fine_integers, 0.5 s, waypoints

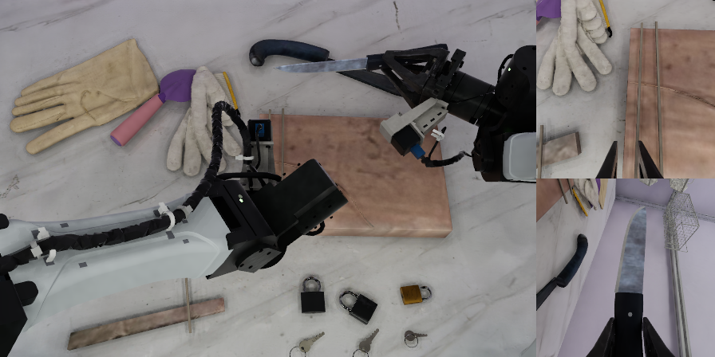R 467 -190 146, 56 83 -5, -12 15 98, 26. L 296 2 75, 65 2 -76, 0 -100 -2, 17. Camera -1 1 723, 44 -2 -90, -1 -100 2
46685,-19043,14571,3991,19243,17252,2572,29553,165,7501,-29322,48,-10769,1739

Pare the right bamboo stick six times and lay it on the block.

46706,-19013,14543,3951,19187,17239,0,23269,6159,7660,-29463,-1159,-9818,2012
